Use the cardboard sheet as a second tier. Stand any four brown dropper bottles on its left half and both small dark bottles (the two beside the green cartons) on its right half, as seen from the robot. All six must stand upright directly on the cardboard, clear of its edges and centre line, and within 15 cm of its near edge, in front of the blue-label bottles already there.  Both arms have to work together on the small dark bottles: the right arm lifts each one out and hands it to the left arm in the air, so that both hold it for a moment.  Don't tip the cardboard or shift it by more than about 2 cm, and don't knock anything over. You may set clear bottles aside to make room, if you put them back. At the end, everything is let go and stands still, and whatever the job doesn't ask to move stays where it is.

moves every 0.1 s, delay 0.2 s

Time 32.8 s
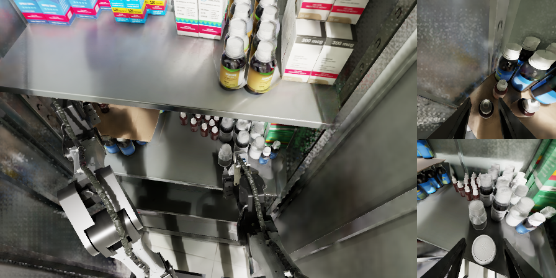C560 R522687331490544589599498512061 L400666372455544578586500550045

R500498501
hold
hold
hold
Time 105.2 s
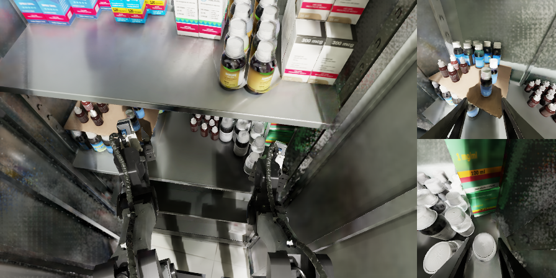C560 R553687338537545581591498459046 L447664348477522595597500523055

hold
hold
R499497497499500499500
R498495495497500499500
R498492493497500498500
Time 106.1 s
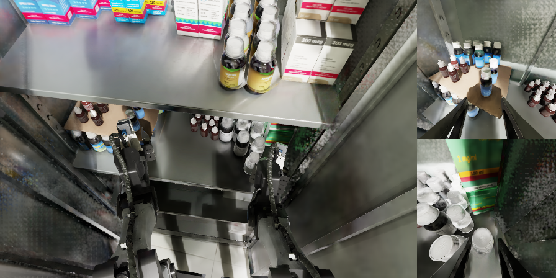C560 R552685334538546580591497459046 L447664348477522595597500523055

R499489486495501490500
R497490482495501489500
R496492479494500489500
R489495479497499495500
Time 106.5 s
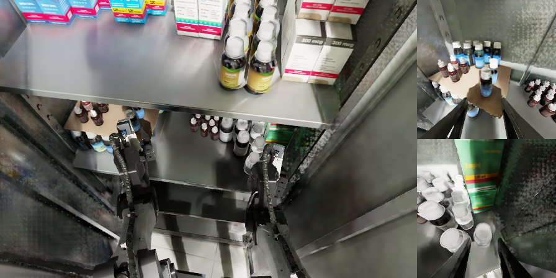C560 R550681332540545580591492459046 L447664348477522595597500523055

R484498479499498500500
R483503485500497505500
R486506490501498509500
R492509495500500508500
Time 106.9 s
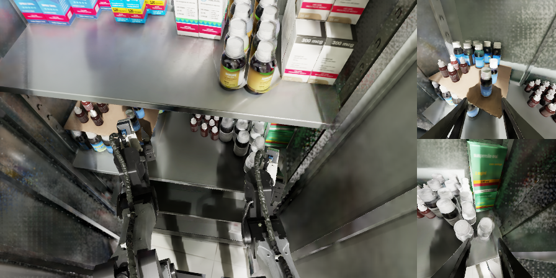C560 R545676326538542583592490463046 L447664348477522595597500523055

R493510497499499507500
R494508498499499505500
R496506499499499503500
R497505499
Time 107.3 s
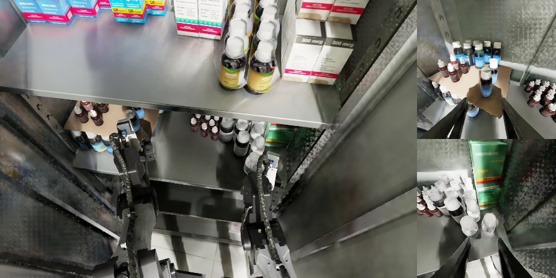C560 R544677325535544583593497463046 L447664348477522595597500523055

R498505499
R498505499
R498504499
R498503500
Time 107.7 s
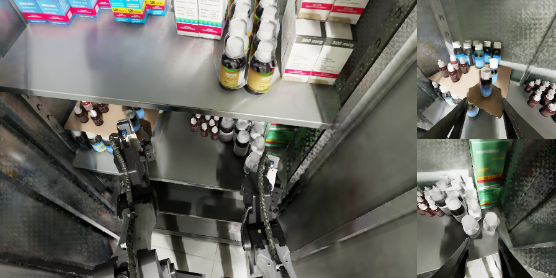C560 R543677324534544583593498463046 L447664348477522595597500523055

hold
hold
hold
hold
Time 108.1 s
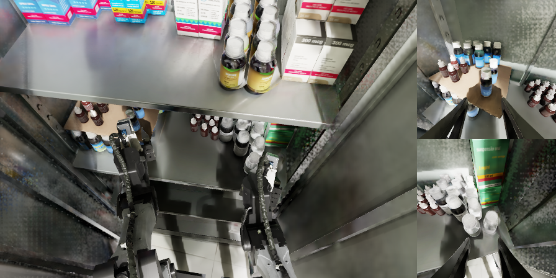C560 R543678324534545583593498463046 L447664348477522595597500523055

hold
hold
hold
hold
hold
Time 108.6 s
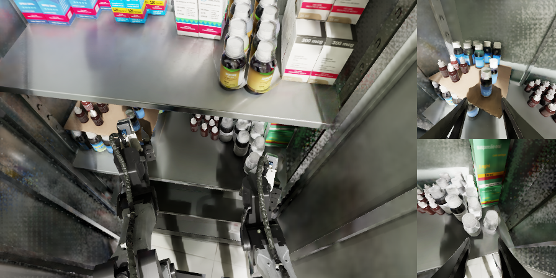C560 R543678324533545583593498463046 L447664348477522595597500523055

hold
hold
hold
hold
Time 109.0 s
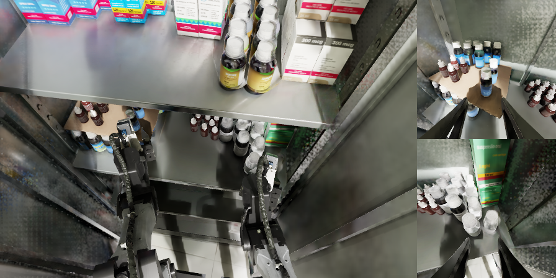C560 R543679324533545583593498463046 L447664348477522595597500523055

hold
hold
hold
hold
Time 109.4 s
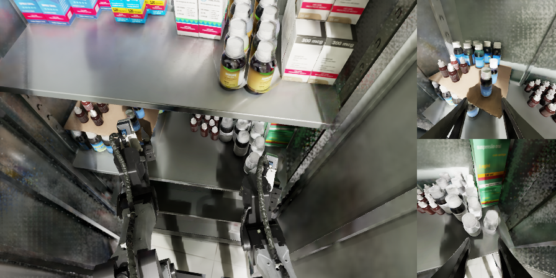C560 R543679324533545583593498463046 L447664348477522595597500523055

hold
hold
hold
hold
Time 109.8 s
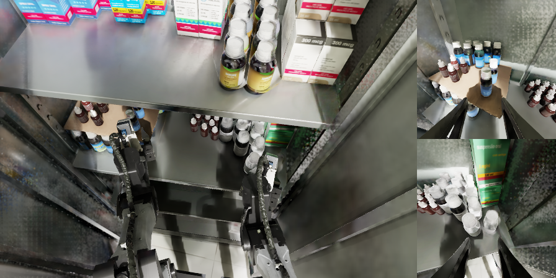C560 R543679324533545583593498463046 L447664348477522595597500523055

done
